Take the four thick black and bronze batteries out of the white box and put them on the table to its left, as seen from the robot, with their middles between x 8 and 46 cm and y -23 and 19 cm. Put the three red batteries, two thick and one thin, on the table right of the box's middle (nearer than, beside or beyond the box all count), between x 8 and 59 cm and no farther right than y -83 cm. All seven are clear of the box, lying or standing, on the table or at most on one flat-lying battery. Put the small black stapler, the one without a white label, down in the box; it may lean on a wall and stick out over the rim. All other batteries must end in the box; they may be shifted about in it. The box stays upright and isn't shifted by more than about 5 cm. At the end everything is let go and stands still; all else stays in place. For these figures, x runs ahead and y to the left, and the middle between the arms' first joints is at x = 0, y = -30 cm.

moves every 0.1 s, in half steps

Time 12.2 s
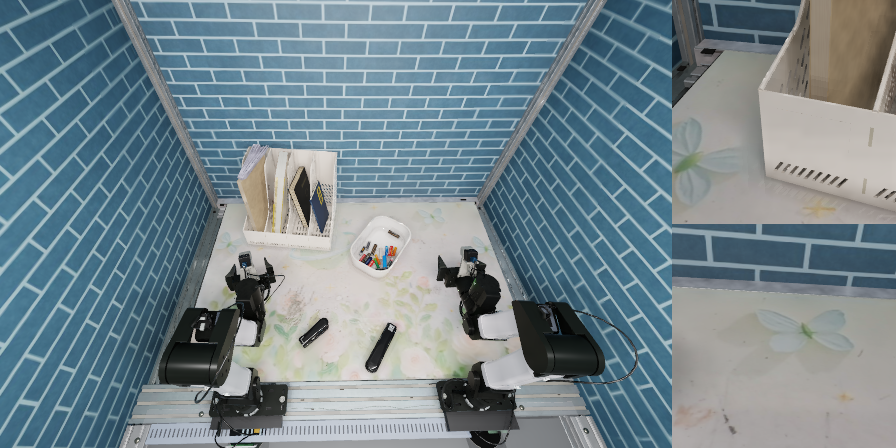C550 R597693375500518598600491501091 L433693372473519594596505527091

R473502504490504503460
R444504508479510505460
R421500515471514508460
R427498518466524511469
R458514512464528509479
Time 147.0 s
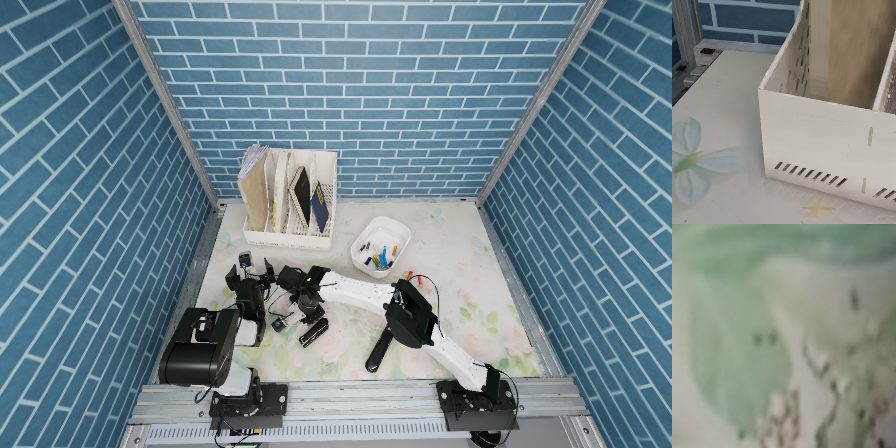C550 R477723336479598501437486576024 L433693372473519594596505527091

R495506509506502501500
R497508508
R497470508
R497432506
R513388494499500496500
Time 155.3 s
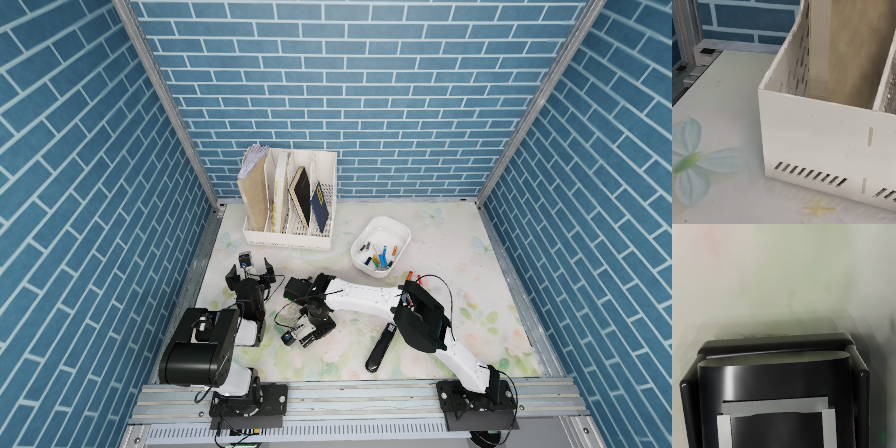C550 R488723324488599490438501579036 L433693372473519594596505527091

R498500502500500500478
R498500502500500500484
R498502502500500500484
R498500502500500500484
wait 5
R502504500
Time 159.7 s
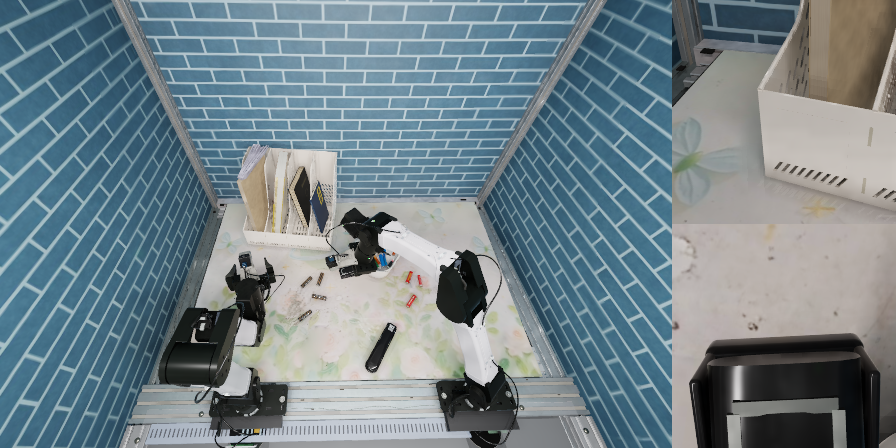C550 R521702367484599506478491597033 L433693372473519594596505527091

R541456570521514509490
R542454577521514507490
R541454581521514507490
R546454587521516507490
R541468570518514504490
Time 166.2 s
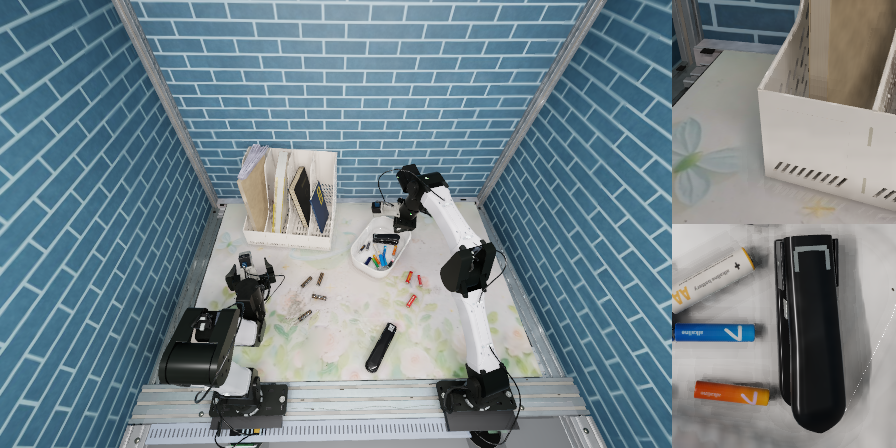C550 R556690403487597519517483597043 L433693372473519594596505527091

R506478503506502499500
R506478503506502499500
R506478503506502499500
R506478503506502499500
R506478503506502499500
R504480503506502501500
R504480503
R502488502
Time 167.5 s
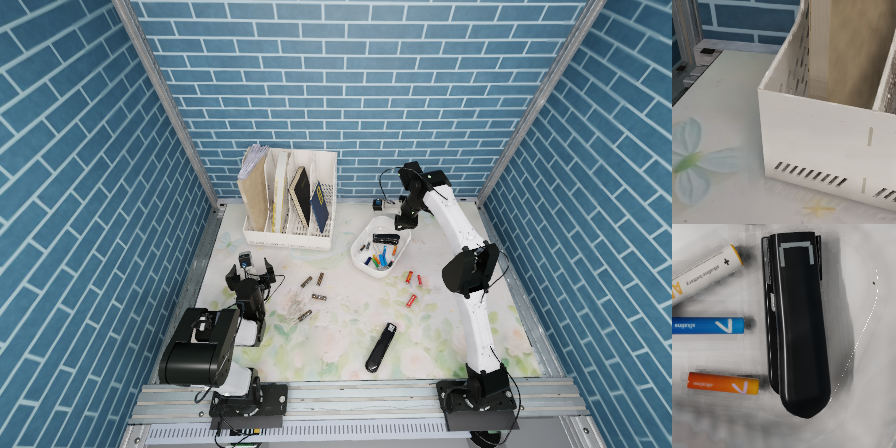C550 R557686403487597522518480596043 L433693372473519594596505527091

done
